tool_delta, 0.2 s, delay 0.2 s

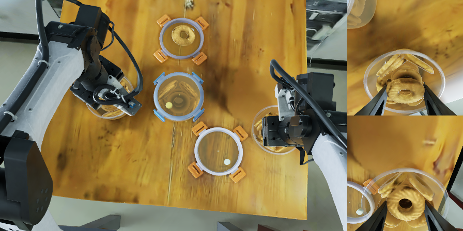R 248 727 132, 0 99 16, 100 -1 5, 57. L -156 719 223, 7 100 -6, -59 -1 -81, 57. Camera 782, 1 97 23, 100 -1 0

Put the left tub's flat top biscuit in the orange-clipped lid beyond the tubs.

R536487435501504498496 L502497456509505464498
